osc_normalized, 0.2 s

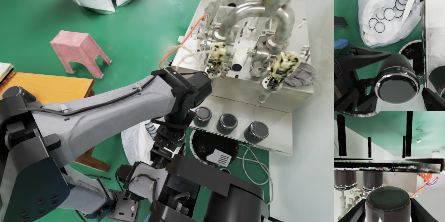R 223 41 30, 89 -30 -33, 31 95 -1, 61. L 233 38 93, -1 1 -100, 92 -39 -2, 92. Camera 51 -1 582, 47 15 -87, 16 -98 -8

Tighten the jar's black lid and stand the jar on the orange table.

[0.000, 0.000, 0.000, 0.000, 0.000, 0.000, 0.00, 0.002, 0.001, -0.001, 0.000, 0.000, 0.000, -0.92]
